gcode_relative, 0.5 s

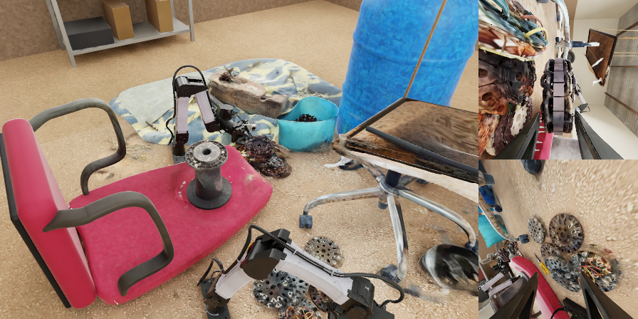R 344 -562 141, 29 57 -77, -35 -69 -64, 58. L 330 283 134, 51 -85 -10, 5 -8 100, 46. Camera -88 -1002 1112, 21 75 -63, 96 -27 0

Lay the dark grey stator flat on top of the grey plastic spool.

T1 G91 G1 X0.0 Y0.0 Z0.0 A0.0 B0.0 C0.0 S57.3
T2 G91 G1 X-12.2 Y-7.2 Z29.5 A0.4 B2.7 C-0.8 S5.8
